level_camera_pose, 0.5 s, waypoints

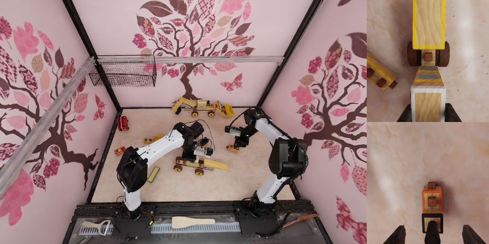R 327 789 485, -24 97 8, 34 0 94, 58. L 51 748 359, 24 97 -4, -18 0 -98, 31. Camera 887, 0 77 63, 100 0 0
R582697371476597508534500594058 L513687340524597496482500402031

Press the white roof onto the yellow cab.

R582697371475597508534501594059 L513685340525597496481501402017
